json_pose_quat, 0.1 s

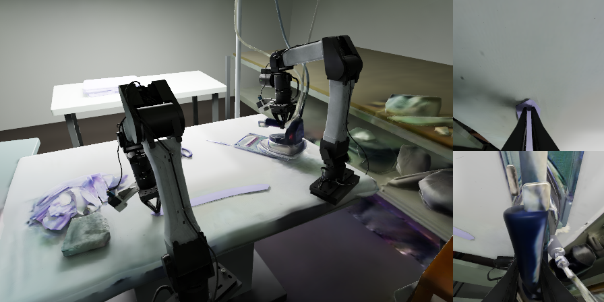R 247 -364 140, -15 0 -99, 6 -100 -1, 29. L 315 192 16, -11 -10 -99, 92 -39 -7, 9. Camera -316 541 580, 61 -63 -47, -72 -70 0
{"right": {"position": [0.247, -0.364, 0.140], "rotation": [0.002, -0.997, -0.031, 0.076], "gripper": 0.029}, "left": {"position": [0.315, 0.192, 0.016], "rotation": [0.009, 0.830, 0.553, -0.075], "gripper": 0.009}}

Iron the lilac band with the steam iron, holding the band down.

{"right": {"position": [0.238, -0.359, 0.186], "rotation": [0.005, -0.998, -0.060, 0.018], "gripper": 0.000}, "left": {"position": [0.301, 0.197, -0.010], "rotation": [-0.025, 0.827, 0.554, -0.089]}}
